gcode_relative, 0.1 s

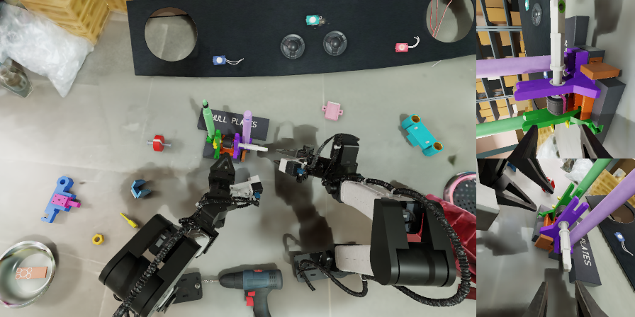R 312 -137 89, 49 80 -34, 81 -28 51, 27. L 323 15 86, 92 -29 -26, -25 8 -97, 43. Camera 87 17 829, 30 -5 -95, -15 -99 0

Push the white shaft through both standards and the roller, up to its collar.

T1 G91 G1 X-0.2 Y0.1 Z-0.3 A0.0 B-0.1 C0.1 S27.7
T2 G91 G1 X0.0 Y0.0 Z0.0 A0.0 B0.0 C0.0 S42.8
